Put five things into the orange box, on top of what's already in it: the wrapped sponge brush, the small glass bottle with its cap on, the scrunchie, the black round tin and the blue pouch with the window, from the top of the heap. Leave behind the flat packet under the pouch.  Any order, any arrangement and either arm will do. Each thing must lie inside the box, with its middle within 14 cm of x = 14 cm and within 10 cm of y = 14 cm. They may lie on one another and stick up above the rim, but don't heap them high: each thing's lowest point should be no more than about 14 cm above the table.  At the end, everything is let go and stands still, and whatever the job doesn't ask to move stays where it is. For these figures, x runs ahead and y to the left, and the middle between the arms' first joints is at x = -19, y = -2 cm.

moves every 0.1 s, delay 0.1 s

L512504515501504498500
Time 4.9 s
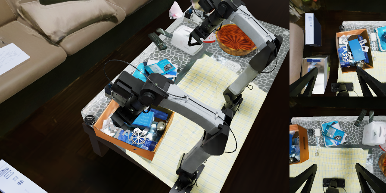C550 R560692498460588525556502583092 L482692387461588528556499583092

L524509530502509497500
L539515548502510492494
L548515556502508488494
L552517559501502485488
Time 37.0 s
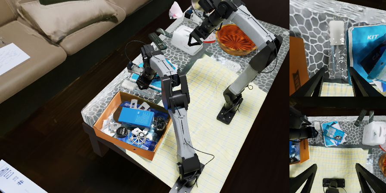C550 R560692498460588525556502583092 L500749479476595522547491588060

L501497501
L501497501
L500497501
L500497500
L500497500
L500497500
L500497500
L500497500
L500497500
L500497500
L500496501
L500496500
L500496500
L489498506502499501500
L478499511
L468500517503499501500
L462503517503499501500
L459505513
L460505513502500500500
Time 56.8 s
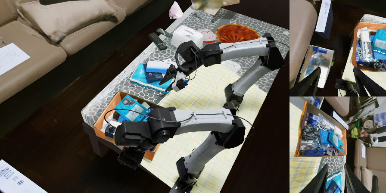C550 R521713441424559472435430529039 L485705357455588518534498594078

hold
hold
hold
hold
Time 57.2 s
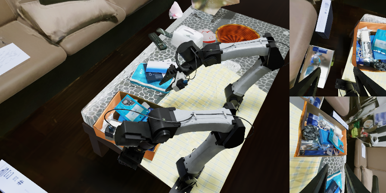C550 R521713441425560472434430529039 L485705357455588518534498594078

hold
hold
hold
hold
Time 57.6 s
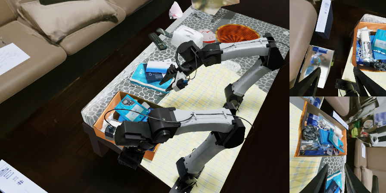C550 R521713441424559472434430529039 L485705357455588518534498594078

hold
hold
hold
hold
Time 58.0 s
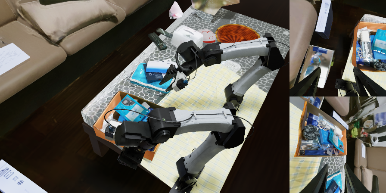C550 R521713441424560472434430529039 L485705357455588518534498594078

done
